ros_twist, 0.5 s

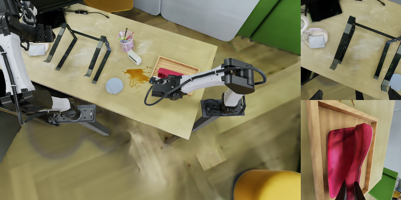R 159 -121 61, 70 -5 -72, 69 -24 69, 9. L 277 444 310, 49 0 -87, 1 -100 0, 92. Camera -241 -4 986, 30 0 -95, -4 -100 -1

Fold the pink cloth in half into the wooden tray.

right_twist: {linear: {x: -0.020, y: 0.006, z: -0.028}, angular: {x: -0.08, y: -0.17, z: 0.00}}
right_gripper: {position: 0.000}
left_twist: {linear: {x: 0.000, y: 0.000, z: 0.000}, angular: {x: 0.00, y: 0.00, z: 0.00}}
left_gripper: {position: 0.092}
